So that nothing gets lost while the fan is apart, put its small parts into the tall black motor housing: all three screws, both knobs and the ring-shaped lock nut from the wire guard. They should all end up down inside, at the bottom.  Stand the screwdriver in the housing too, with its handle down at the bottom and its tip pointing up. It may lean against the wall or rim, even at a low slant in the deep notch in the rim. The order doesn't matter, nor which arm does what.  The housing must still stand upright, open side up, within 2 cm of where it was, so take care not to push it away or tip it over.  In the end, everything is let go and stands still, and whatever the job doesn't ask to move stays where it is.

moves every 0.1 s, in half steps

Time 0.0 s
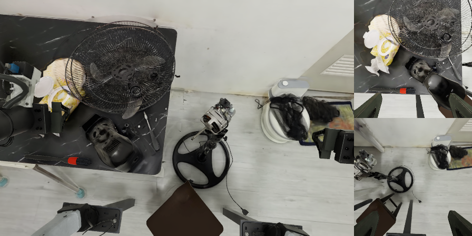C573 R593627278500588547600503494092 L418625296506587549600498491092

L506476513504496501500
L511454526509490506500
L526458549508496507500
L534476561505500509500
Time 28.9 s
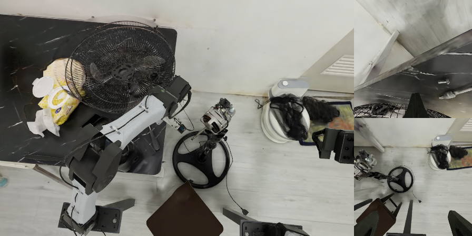C573 R593627278500588547600503494092 L479698321480594528431507428002

L517496494
L517494496
L515492500
L513492499
L515492500
L515492500
L515492500
L515492500
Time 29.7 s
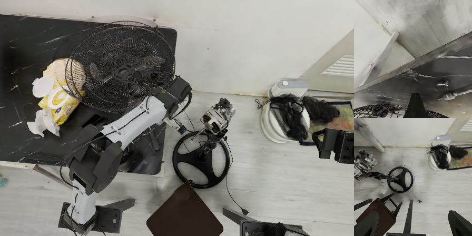C573 R593627278500588547600503494092 L480698320480594528430507429002

L515492500
L513492501
L507494503
L505494504
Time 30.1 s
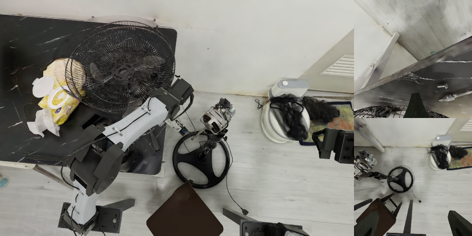C573 R593627278500588547600503494092 L481698320481594528429506430002

L504494506
L504494506
L504494506
L504494506
L505494504
L505494504
L505494504
L505494504
L505494504
L505494504
L503494503
L501496503
hold
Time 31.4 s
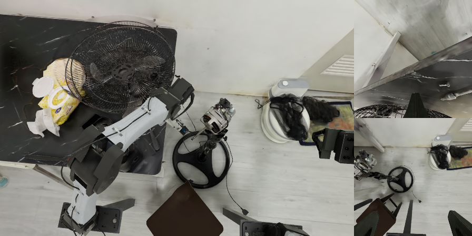C573 R593627278500588547600503494092 L482698320482594529429507430002

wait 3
L508454501504496495500
L518410503511494489500
L510404485509488488500
L495408464507482488500
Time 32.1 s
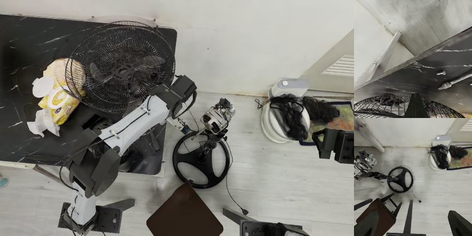C573 R593627278500588547600503494092 L483690319481594528430507429002

L484414459509472482500
L481424462513464479500
L465440454509456478500
L457452451505452476500
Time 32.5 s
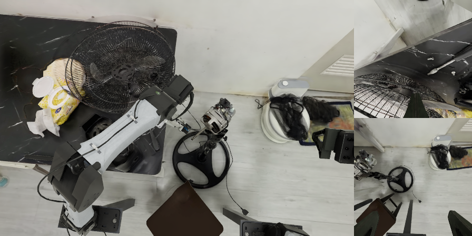C573 R593627278500588547600503494092 L480679314485594531443518420002

L452458448503448475500
L450458452504446474500
L446460452504444474500
L442462455503442475500
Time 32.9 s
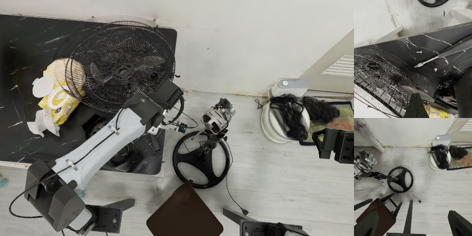C573 R593627278500588547600503494092 L474673307488594531466525410002

L442464455503442475500
L444468456501442475500
L445468454501442475500
L448468453501442475500
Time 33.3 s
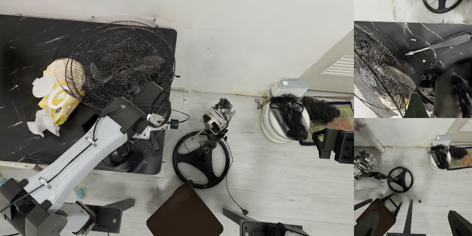C573 R593627278500588547600503494092 L466668301491595529493529404002

L449470454501444475500
L449472454501444475500
L449474454499444476500
L448478451499444476500
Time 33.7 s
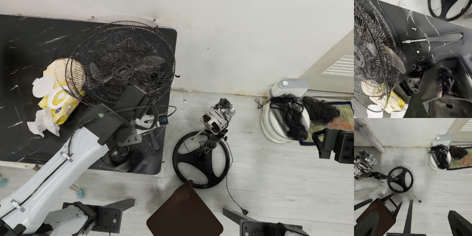C573 R593627278500588547600503494092 L460662295494596529521529407002

L451482450499444476500
L450486448499444476500
L453494451499444476500
L453502451497446475500
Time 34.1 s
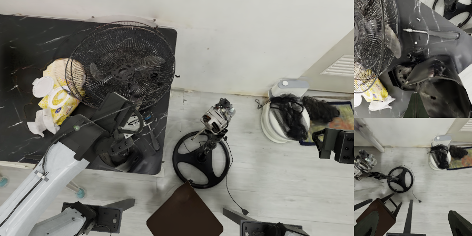C573 R593627278500588547600503494092 L453659289498596529547526416002

L459518458497446475500
L463528464498446473500
L471544475497446475500
L474554483496446477500
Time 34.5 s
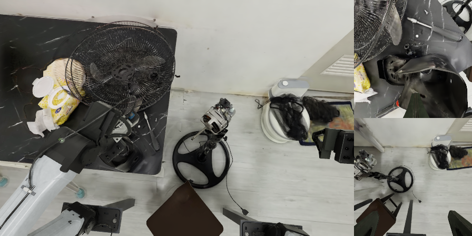C573 R593627278500588547600503494092 L448663285502596529569520430002

L481570493492452482500
L486580497489458485500
L490584498490468487500
L490584492490476492500
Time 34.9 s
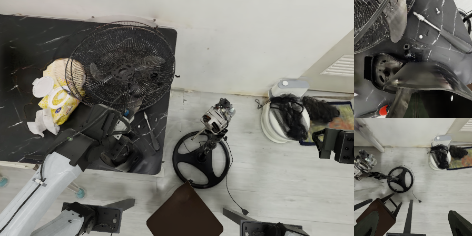C573 R593627278500588547600503494092 L447674287504596528581513443002

L488568487491482494500
L492556482489490500500
L495548481488496504500
L497546480485500505500
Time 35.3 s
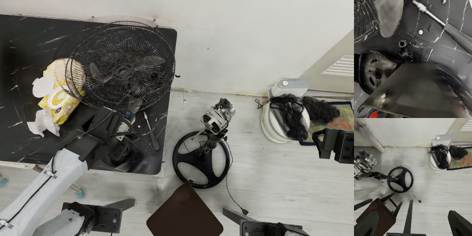C573 R593627278500588547600503494092 L447681286503597523583511446002

L497538480488502504500
L497534481490502503500
L497532481490500503500
L494534483490500504500
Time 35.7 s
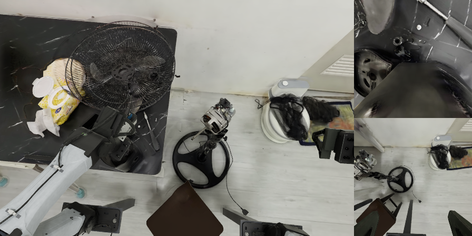C573 R593627278500588547600503494092 L447685285501598519583510445002

L493534480490500504500
L492530482490500503500
L492526482492500503500
L493522484493500501500
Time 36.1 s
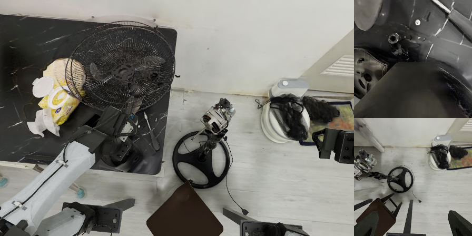C573 R593627278500588547600503494092 L447687284499599515583509445002

L495518485
L495516485
L494514487
L494514487
L494514487
L494514487
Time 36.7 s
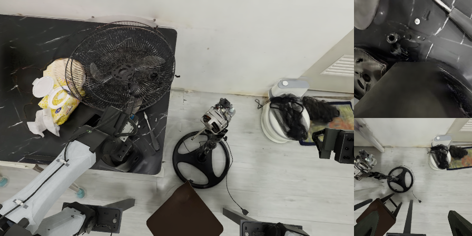C573 R593627278500588547600503494092 L447688284499599515583509444002

L494514487
L494510487
L496510490
L496510490
L497508492
L497508492
L497508492
L497508492
L497508492
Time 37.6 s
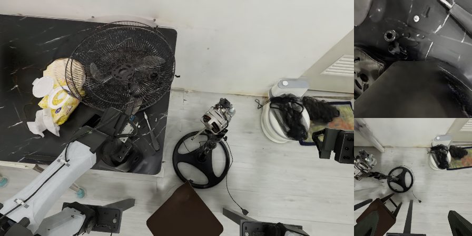C573 R593627278500588547600503494092 L446689283499599514583508444002

L497506492
L498504495
hold
hold
hold
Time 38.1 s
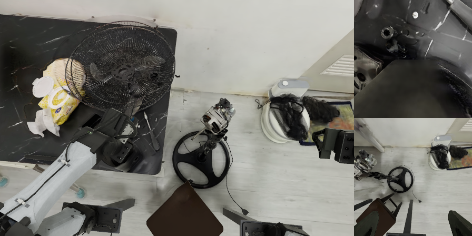C573 R593627278500588547600503494092 L446690283499599513583508444002

L498498499500500500518
L498498499500500500518
L500498500500500500511
hold
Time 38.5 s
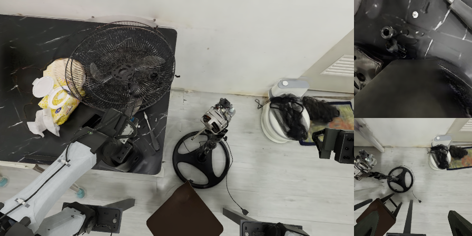C573 R593627278500588547600503494092 L446690283499599513583508444018

hold
hold
L502476505510500496500
L504454510521500491500
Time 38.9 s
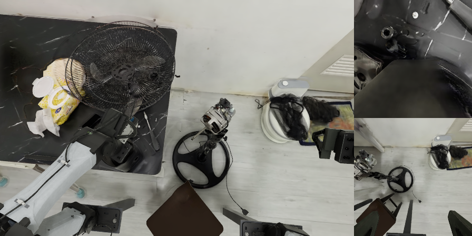C573 R593627278500588547600503494092 L446689283500599515583508444018

L509422521529500486500
L513402531532500485500
L505398526524502494500
L499392523518506503500
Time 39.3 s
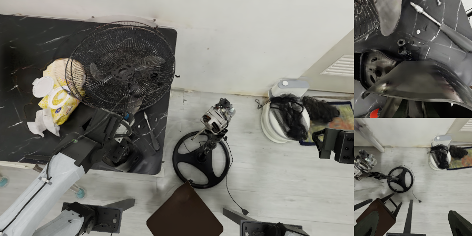C573 R593627278500588547600503494092 L447677285505597525583510445018

L497400518516514509500
L499408514515522510500
L505426515510532517500
L510438519507540520500
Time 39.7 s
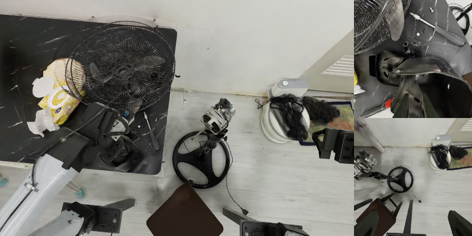C573 R593627278500588547600503494092 L448665285503596526575515436018

L517448528506546522500
L520456532506548522500
L525462536506550522500
L526466536506550522500
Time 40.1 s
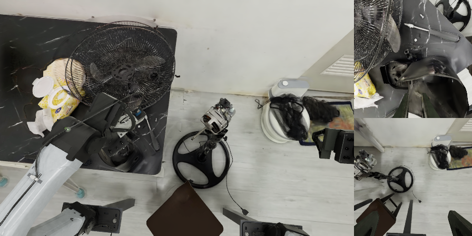C573 R593627278500588547600503494092 L451660289501597526556521420018

L526476536504550521505
L526480536504550521505
L527484535504550521500
L529488535504550521500
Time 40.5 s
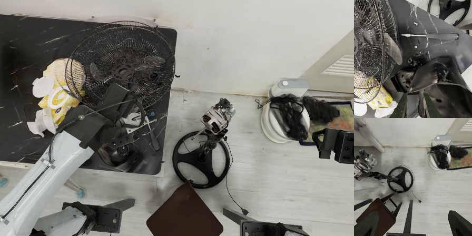C573 R593627278500588547600503494092 L456660293499597525532525408023

L531494536504550521500
L532498539505550519500
L532504539505552519500
L533506537505552519500
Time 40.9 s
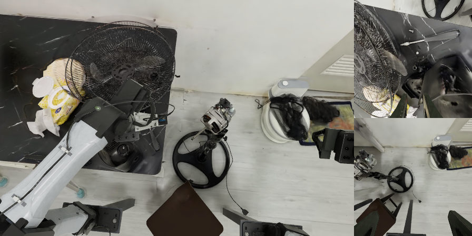C573 R593627278500588547600503494092 L461663297496597524505525403023

L532510534505552519500
L532512532505550519500
L532514534504550521505
L532514534503550520505
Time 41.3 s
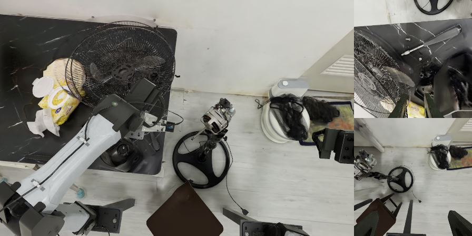C573 R593627278500588547600503494092 L466668300493597524478522405026

L532514534503552519500
L532514534503552519500
L533516535503552519500
L535518538503552520500
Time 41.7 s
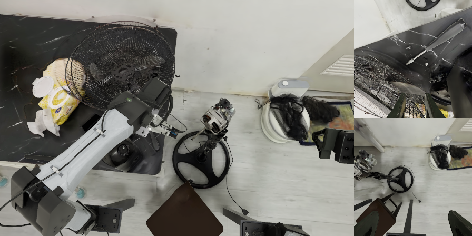C573 R593627278500588547600503494092 L470673304491597524453517413027

L533522537501552520500
L533524537501552520500
L532528539501550518500
L531530540501550518500
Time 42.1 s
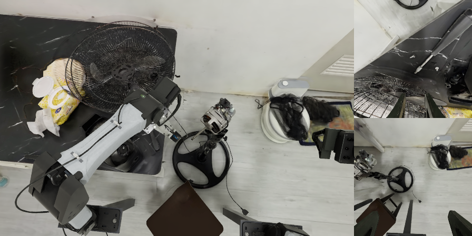C573 R593627278500588547600503494092 L475679308489596524432510428027

L516536545500542517500
L503540551500534517500
L495554535496526511500
L490560520494518509500
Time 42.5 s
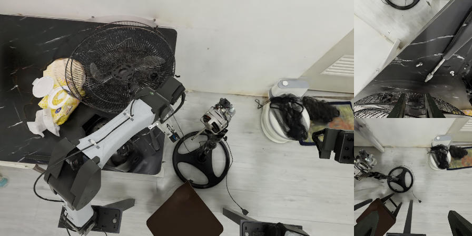C573 R593627278500588547600503494092 L477688313488596524420505440027

L486562503491512507500
L483564489488508508500
L484550491491504507500
L486542497492502503500
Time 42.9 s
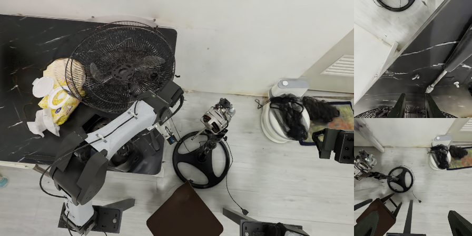C573 R593627278500588547600503494092 L476695313486597522417500444027

L490538503
L491540501
L490538498494500504500
L491534496
